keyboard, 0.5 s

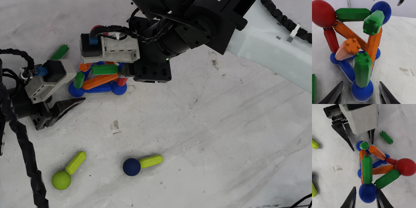R 112 599 315, -32 94 8, -17 -14 98, 30. L 35 704 307, 85 26 46, 48 -1 -88, 54. Camera 728, 25 89 37, 96 -27 0

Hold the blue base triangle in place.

R> x1
